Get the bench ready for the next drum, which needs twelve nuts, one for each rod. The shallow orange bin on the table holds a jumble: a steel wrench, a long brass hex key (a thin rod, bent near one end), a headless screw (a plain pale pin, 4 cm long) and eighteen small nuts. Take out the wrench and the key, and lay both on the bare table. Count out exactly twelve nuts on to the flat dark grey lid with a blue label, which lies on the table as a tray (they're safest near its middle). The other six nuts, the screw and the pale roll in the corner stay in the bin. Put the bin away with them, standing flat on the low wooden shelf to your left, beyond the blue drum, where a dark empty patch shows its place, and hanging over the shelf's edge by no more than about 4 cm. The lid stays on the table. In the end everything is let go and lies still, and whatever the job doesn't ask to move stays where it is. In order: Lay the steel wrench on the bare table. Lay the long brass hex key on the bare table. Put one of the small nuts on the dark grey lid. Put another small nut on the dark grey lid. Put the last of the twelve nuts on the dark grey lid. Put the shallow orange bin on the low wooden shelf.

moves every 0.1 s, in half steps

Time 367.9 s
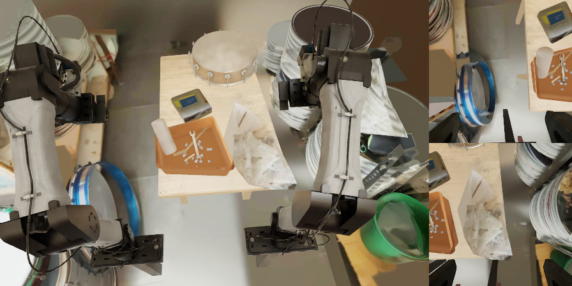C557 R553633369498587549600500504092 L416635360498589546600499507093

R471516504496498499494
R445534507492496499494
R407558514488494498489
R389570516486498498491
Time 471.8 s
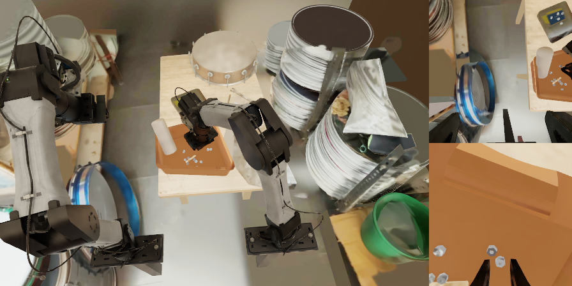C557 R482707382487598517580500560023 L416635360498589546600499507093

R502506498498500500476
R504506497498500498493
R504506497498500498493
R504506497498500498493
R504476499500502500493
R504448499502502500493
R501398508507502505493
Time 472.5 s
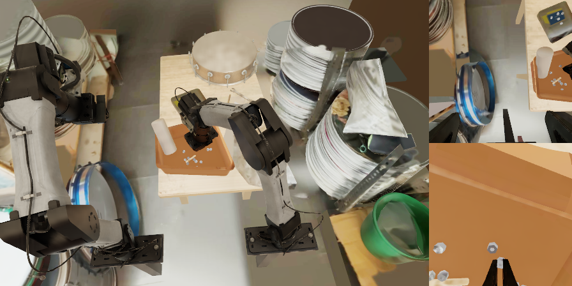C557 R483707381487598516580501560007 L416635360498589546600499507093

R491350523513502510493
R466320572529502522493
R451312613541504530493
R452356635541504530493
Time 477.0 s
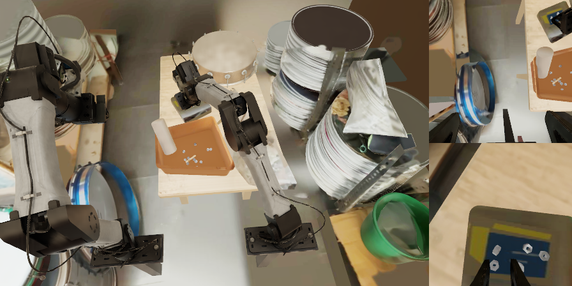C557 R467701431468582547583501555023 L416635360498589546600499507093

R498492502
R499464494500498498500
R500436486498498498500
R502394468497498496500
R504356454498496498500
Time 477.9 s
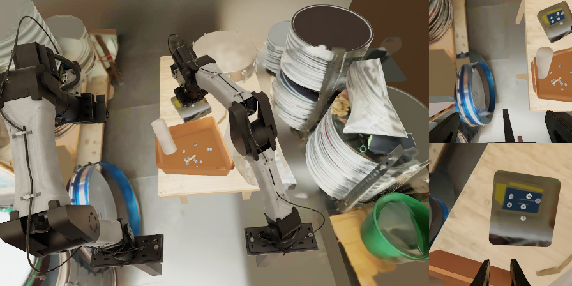C557 R472680410476591532581501558023 L416635360498589546600499507093

R528472348486498486500
R534506349480500483500
R530548377484500484500
R524576406487502488500
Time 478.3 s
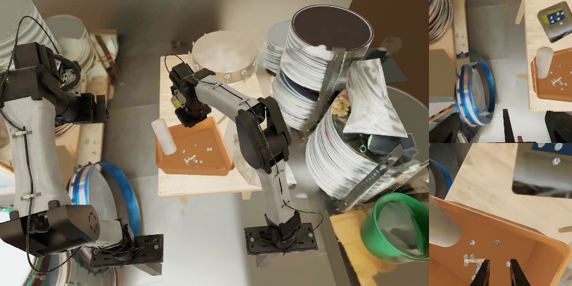C557 R476686389483596520579502561023 L416635360498589546600499507093

R517584446493502491500
R512580469495504493500
R504556488
R506554489499502494500
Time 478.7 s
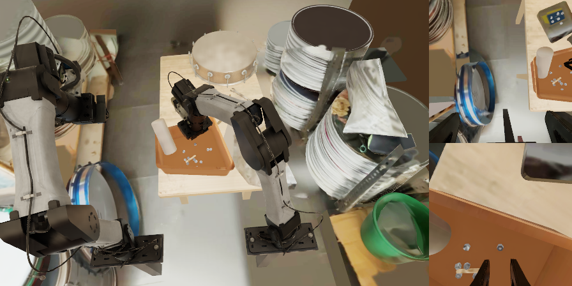C557 R477696386484597519580502560023 L416635360498589546600499507093

R508550485495502491500
R508542483495502491500
R508526485499502494500
R506518487
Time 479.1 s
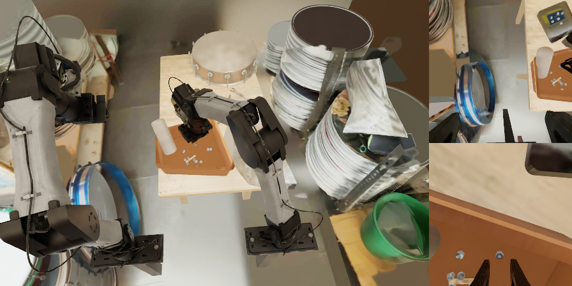C557 R477701386485597517580502560023 L416635360498589546600499507093

R506514487
R506512487
R506512485
R506512485
R506512485
R506512485
R506512485
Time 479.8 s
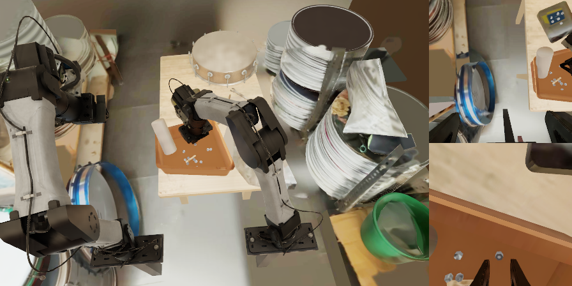C557 R478702385486598517580501560023 L416635360498589546600499507093

R504506488
R501500496
R500496500
R500496500
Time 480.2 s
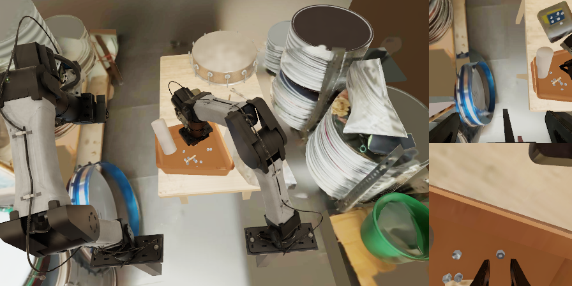C557 R478703384488598516580500560023 L416635360498589546600499507093

R500496500
R500496500
R500496498
R500496500
R500494500
R500494500
R500494500
R500494500
R500494500
R500494500
R500494500
R500494500
R500506498
R502518498
R503524496
R503524496
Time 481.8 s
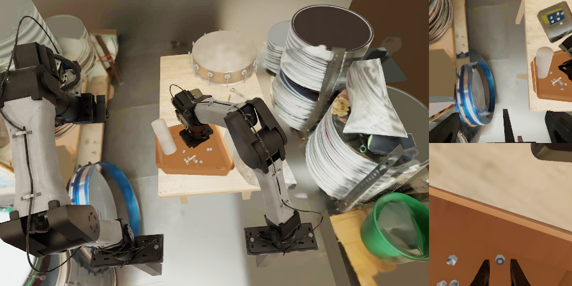C557 R478706384487598517580500560023 L416635360498589546600499507093

R502518498
R500512498
R500510498
R500510498
R500510498
R500510498
R500510498
R502510498
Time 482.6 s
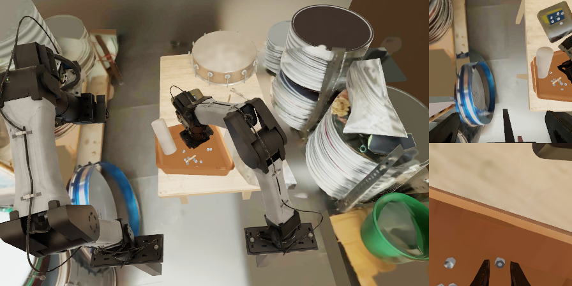C557 R478707384487598518580500560023 L416635360498589546600499507093

R500508498
R500506498
R500506498
R500506498
R500506498
R500506498
R500506498
R500506498
R500506498
R500506498
R500506498
R500506498
R500506498
R500506498498500500476
R500506498498500500476
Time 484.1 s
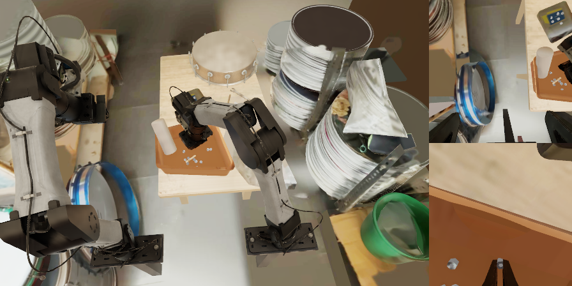C557 R478707383486598518580500560007 L416635360498589546600499507093

R506502501498500498493
R506502501498500498493
R506502503498500500493
R505466507500500500493
R505432509502502500493
R499378524507502505493
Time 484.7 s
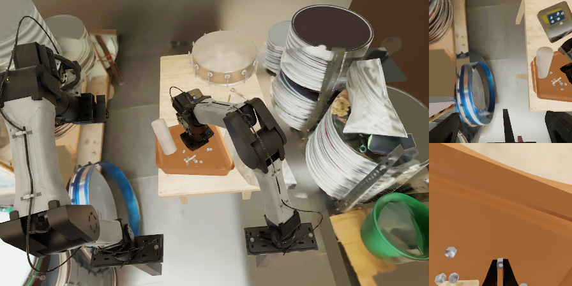C557 R480705380491599512580500560007 L416635360498589546600499507093

R484326546518502514493
R472306587529504522493
R469304613537504527493
R469352647542506532493
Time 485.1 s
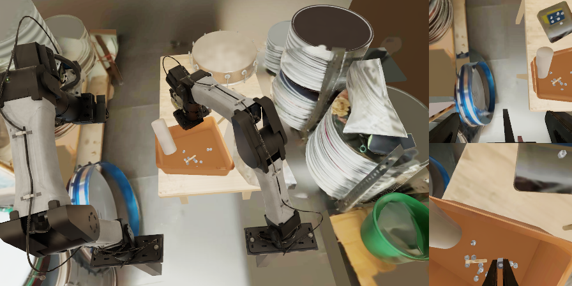C557 R474682392483596523581500558008 L416635360498589546600499507093

R474418664542504530493
R480512653530502520493
R484564635521500513493
R487578601515498510493
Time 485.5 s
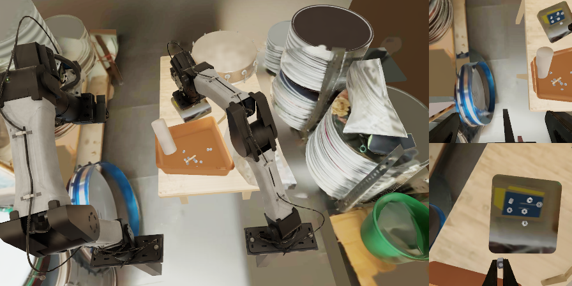C557 R470688416475589539584499554008 L416635360498589546600499507093

R488570579515496510493
R493540556513496510493
R501528538507496507493
R507518523503496504493
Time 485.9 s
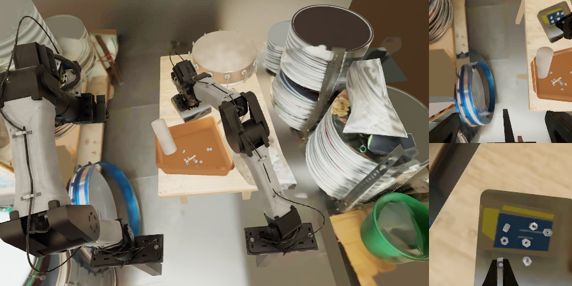C557 R467699425472586543584499555008 L416635360498589546600499507093

R510512519
R508498513
R509490511
R509484509502498502517
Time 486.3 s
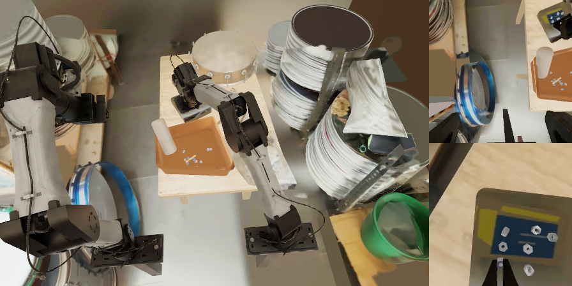C557 R467702426472586543584500555009 L416635360498589546600499507093

R509484511502498502517
R509482511504498503512
R509482511
R509480511
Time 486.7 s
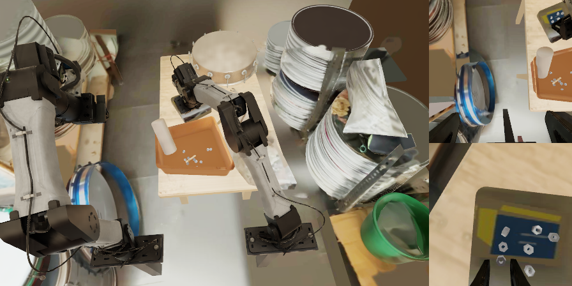C557 R467702426472586543584500555023 L416635360498589546600499507093

R509480511
R509480511
R509480511
R509480509
R507480509
R507480507
R505480507
R507480507
R507480507
R507480507
R507480507
R507480507
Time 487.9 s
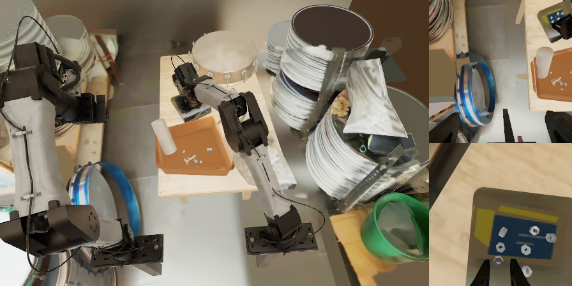C557 R468702426472586543583499555023 L416635360498589546600499507093

R505480507
R501480504
R498480502
R496480501
R496480501
R496480501
R496480501
R496480501
R498480502
R498482502
R499452490500490500500
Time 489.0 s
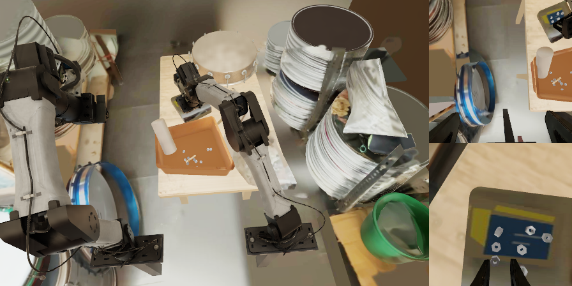C557 R469702426472586542583500556023 L416635360498589546600499507093

R503422480499482496500
R508382453497466490500
R508348441503454490500
R509352414505444491500
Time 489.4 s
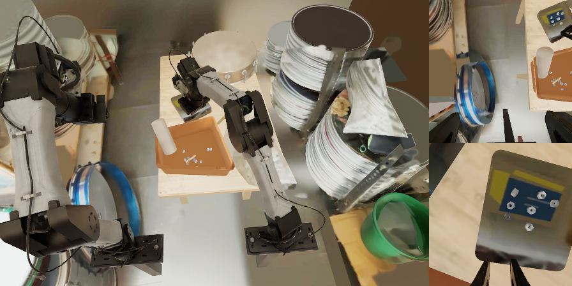C557 R474693414475593528573499568023 L416635360498589546600499507093

R510374394507438491500
R519426367500438486500
R524474346492436481500
R523502340489436478500
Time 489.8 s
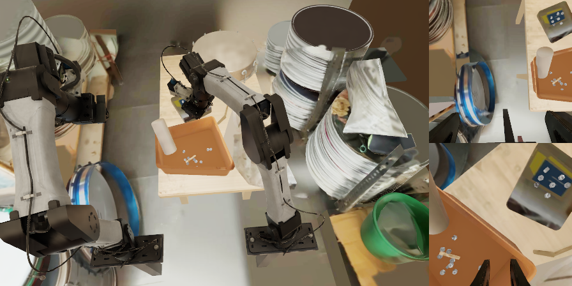C557 R479681394475595519550496586023 L416635360498589546600499507093

R527504340489436478500
R525526354491436479500
R521550368491436479500
R516580407492446481500
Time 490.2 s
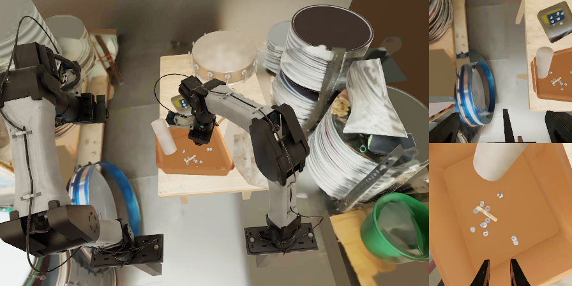C557 R483685372482598506524499597023 L416635360498589546600499507093

R509594445494456485500
R507576475497470490500
R504564486497478490500
R501554490495484489500
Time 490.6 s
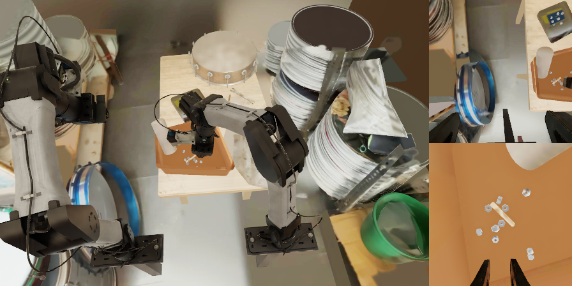C557 R484696366484599502506499600023 L416635360498589546600499507093

R504550488493488489500
R504536488495492491500
R501526490497494492500
R501522492497496494500
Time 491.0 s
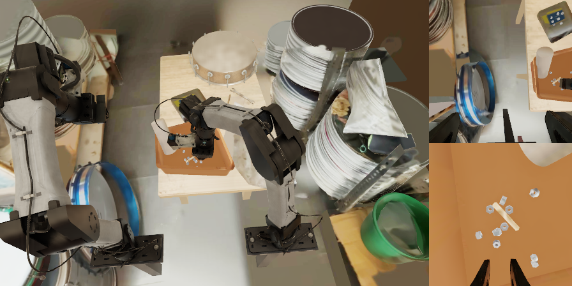C557 R485699366486599501503500600023 L416635360498589546600499507093

R501522492497498494500
R501522492497498494500
R503522490495498493500
R503520490495498493500
R503520492497498494500
R501520492497498494500
R501520490495498493500
R503520492497498494500
R501520492497498494500
R501520492495498493500
R501518492495498493500
R501518492497498494500
R501518492497498494500
R501518492497498494500
R501518492497498494500
R501518492497498494500
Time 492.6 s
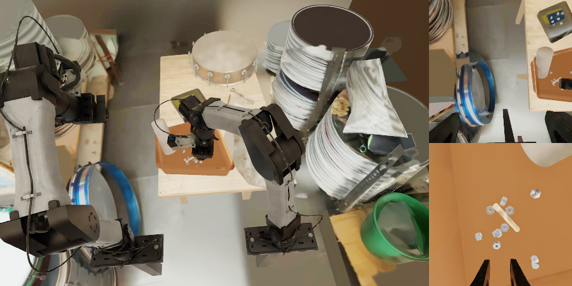C557 R484700365486599501502499600023 L416635360498589546600499507093

R503518492497498494500
R503512494
R503506496
R502504498
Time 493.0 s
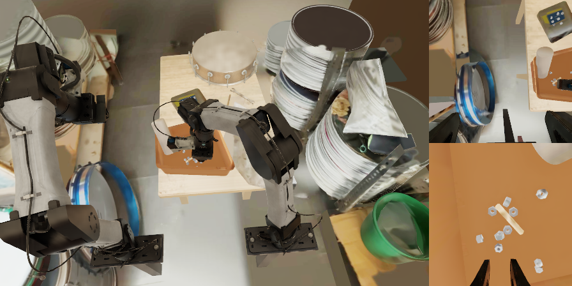C557 R485701365488599500502500600023 L416635360498589546600499507093

R502504498
R500504498
R501518496498486498500
R497530494498472498500
R499540492498474498500
R499540492498482500500
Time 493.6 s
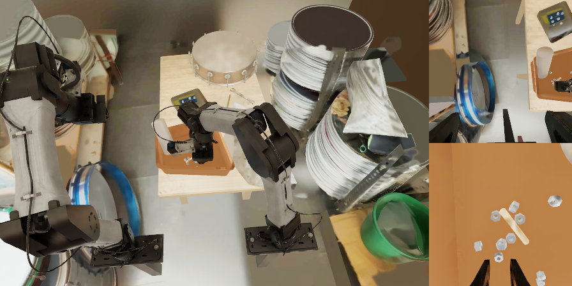C557 R484706365489599499493500600023 L416635360498589546600499507093

R501526494498490500500
R501514496
R499510496
R501510494
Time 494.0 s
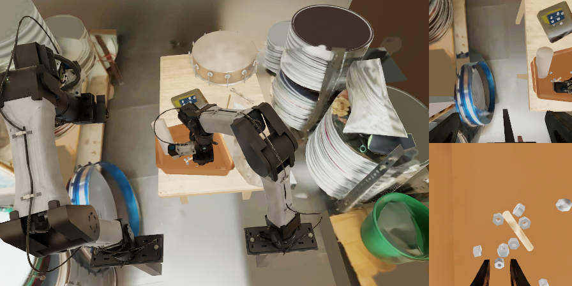C557 R484707365489599499490500600023 L416635360498589546600499507093

R501510496
R501510494
R501510496
R501510496
R501510494
R501510494
R501510496
R501510494
R501510494
R501510494
R501510494
R501510496
R501510496496500499476
R501510494496500499476
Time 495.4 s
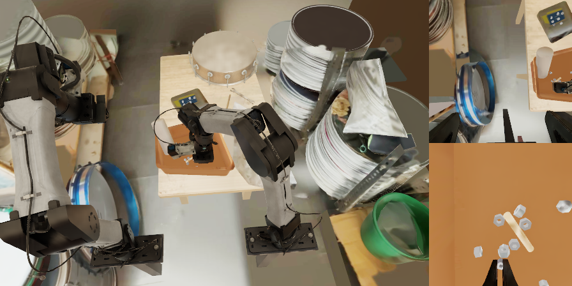C557 R484707365488599499490500599007 L416635360498589546600499507093

R503510496498500500493
R503510496498500500493
R503510496498500500493
R502476500498508502493
R501444504499514504493
R496394528504528513493
R484346558513542522493
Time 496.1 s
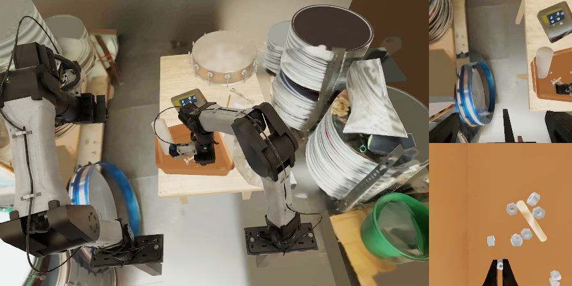C557 R486703363492600495495505600007 L416635360498589546600499507093

R471336613524560533493
R473354646527574540493
R483406659519578537494
R487446664513576536493
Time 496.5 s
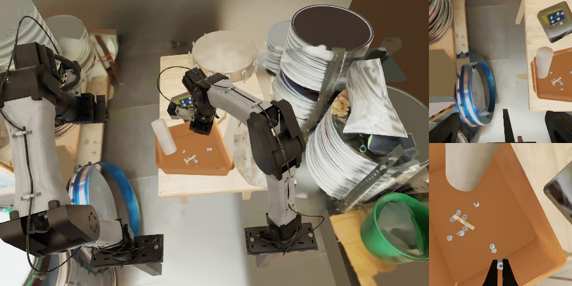C557 R482684386476596515528492596007 L416635360498589546600499507093

R484480667510574534493
R489492664506574533493
R487504662508574533493
R489514662509576536493
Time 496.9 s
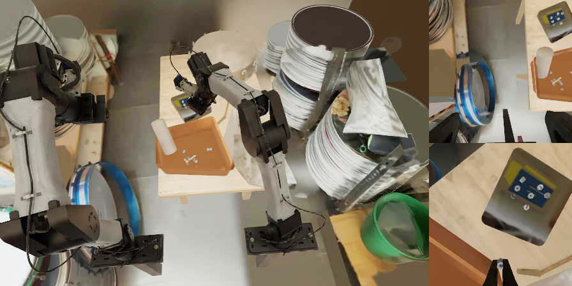C557 R479687412470590530560493580007 L416635360498589546600499507093

R495536634506564529494
R502552611505554523494
R506544579504540517493
R506526561504532513493
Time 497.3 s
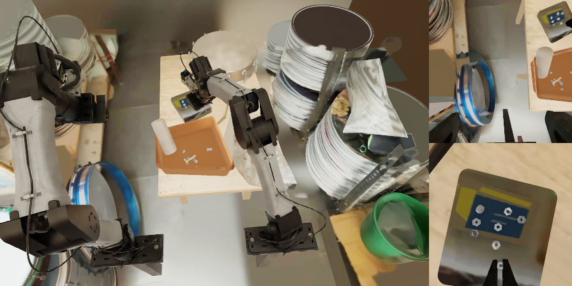C557 R478700426470587538577499564007 L416635360498589546600499507093

R508502547505524511493
R506488545507520509493
R509480538507514507494
R508478533507512505493
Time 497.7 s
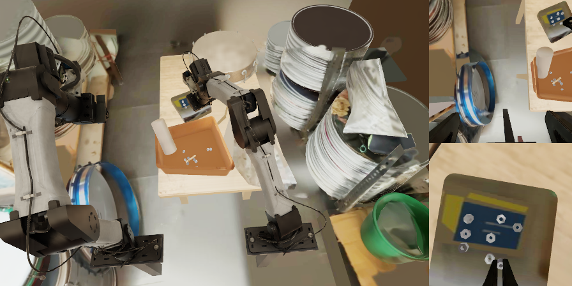C557 R478702429470587540580501560007 L416635360498589546600499507093

R510476530507510505517
R509476527507510505517
R511476526506508503513
R511478524506508503500
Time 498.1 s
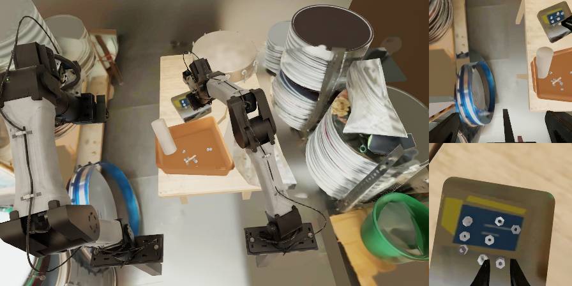C557 R477702429469586541581501559023 L416635360498589546600499507093

R511478524506508503500
R511478524506508503500
R509478523506508503500
R509478523506508503500
R509478523506508503500
R509478523506508503500
R509478523505508505500
R509480521503506504500
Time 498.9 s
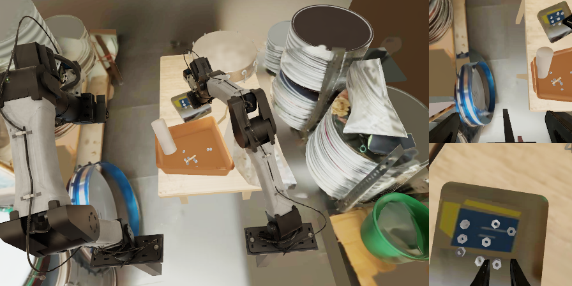C557 R478701431470585542582500558023 L416635360498589546600499507093

R508488515
R503490510
R501494506
R501496506
R501496504
R501496504
R501496504
R501496504
R501496504
R501496504
R501496504
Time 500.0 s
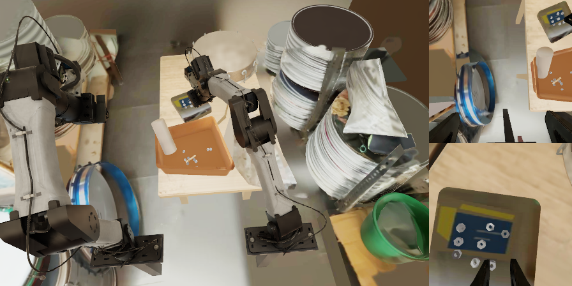C557 R479700432470585544582500557023 L416635360498589546600499507093

R501496504
hold
hold
hold
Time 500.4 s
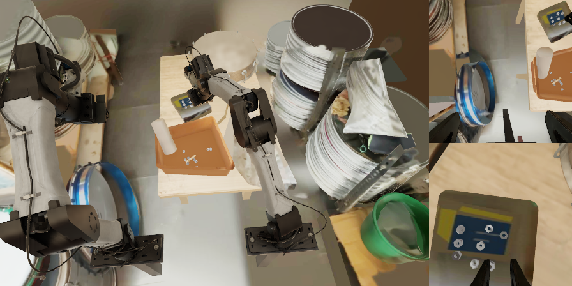C557 R479699433470585544583501556023 L416635360498589546600499507093

hold
R504474488496514499500
R505444478494526499500
R508406453492548501500
R507366434493564505500
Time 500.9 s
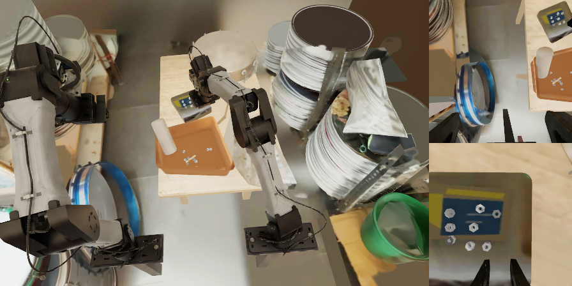C557 R483699426480591536590503542023 L416635360498589546600499507093

R502354407497576508500
R503360398503586508500
R519406373497592508500
R533456355489596505500
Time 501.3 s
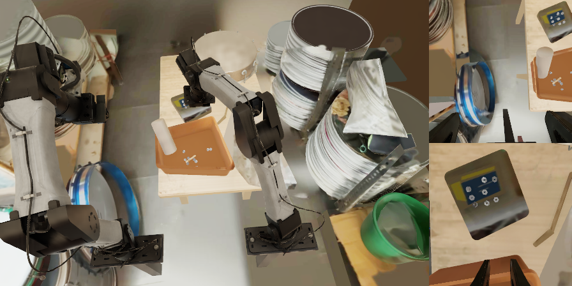C557 R483682408494593536600505504023 L416635360498589546600499507093

R538488352485598504500
R535494355486598502500
R529514375489596505500
R524536390493594505500
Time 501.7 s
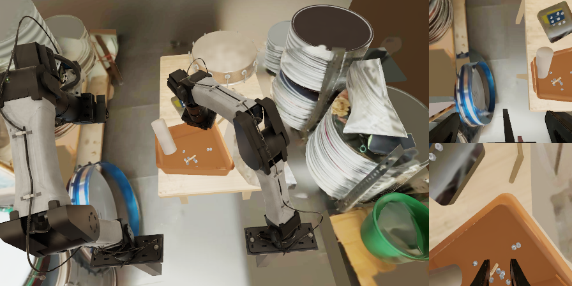C557 R488686386510597523591500459023 L416635360498589546600499507093

R523564420496578503500
R517578444496562501500
R510562469500544502500
R507554477498530500500
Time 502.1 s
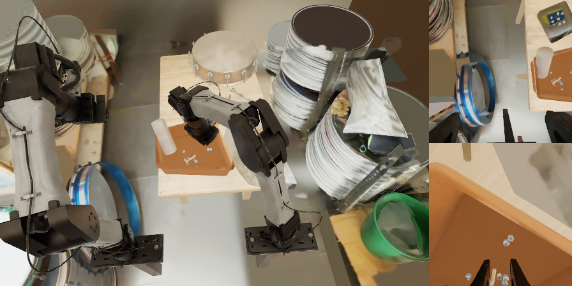C557 R490696380515597517574501433023 L416635360498589546600499507093

R505548476496518497500
R505544476494510497500
R505530478496504497500
R505520478
